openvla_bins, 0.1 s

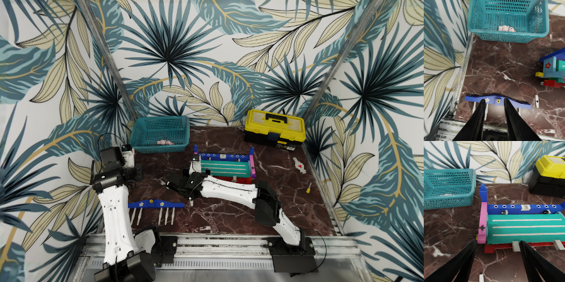R -61 139 813, 11 -31 94, 99 4 -11, 74. L -328 134 728, -11 8 99, 99 -11 12, 32. Camera 893, 2 -63 -78

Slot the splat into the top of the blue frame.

138 123 126 122 131 127 204 128 128 128 128 128 128 89
